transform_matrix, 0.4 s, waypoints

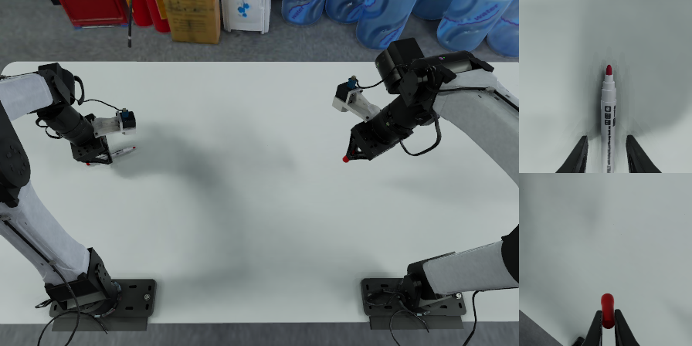R 259 -192 141, 4 32 -95, 56 -79 -25, 13. L 330 373 17, 4 -13 -99, -92 -40 1, 38. Camera -80 5 715, 46 -1 -89, -1 -100 1
right matrix: 0.830 0.556 0.038 0.259 0.517 -0.794 0.320 -0.192 0.208 -0.246 -0.947 0.141; gripper: 0.013
left matrix: 0.394 -0.918 0.044 0.330 -0.909 -0.396 -0.129 0.373 0.136 0.010 -0.991 0.017; gripper: 0.038

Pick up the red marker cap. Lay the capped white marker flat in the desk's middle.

right matrix: 0.834 0.551 0.022 0.262 0.512 -0.788 0.342 -0.187 0.206 -0.274 -0.939 0.146; gripper: 0.000
left matrix: 0.392 -0.919 0.047 0.330 -0.910 -0.395 -0.130 0.373 0.138 0.008 -0.990 0.017; gripper: 0.000
